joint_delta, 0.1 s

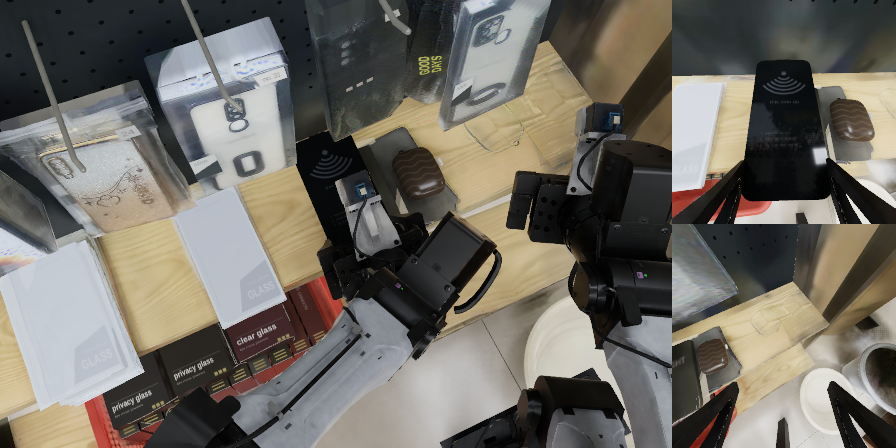R joints -29 46 30 -27 1 0, 231 -372 135, 63 -36 -69, -50 -87 0, 94. L joints -66 119 81 -24 -40 -54, 293 -149 68, 74 -6 -67, -5 -100 4, 80. Camera 51 -4 801, 34 -15 -93, -41 -91 0

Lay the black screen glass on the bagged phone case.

R501491504484496494501 L493544539488518513490
